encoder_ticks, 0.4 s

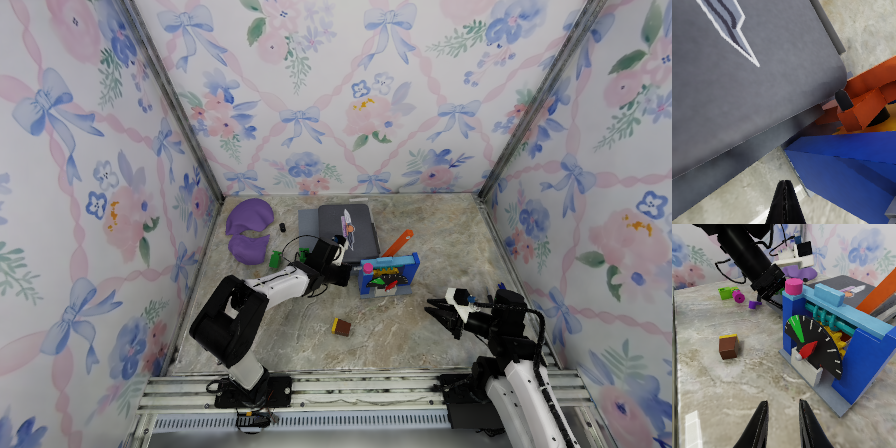R joints -8 28 12 -21 -63 -34, 180 -180 157, 49 83 -26, 86 -51 0, 23. L joints -34 95 50 -5 14 -19, 325 43 86, 40 -55 -73, -42 -82 39, 0. Camera -116 85 900, 62 -1 -78, -1 -100 0
1956,2361,2184,1814,1333,1662,23,1665,3124,2622,1996,2203,1832,0

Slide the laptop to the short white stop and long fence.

1956,2361,2184,1814,1333,1662,23,1671,3154,2606,2064,2163,1831,0
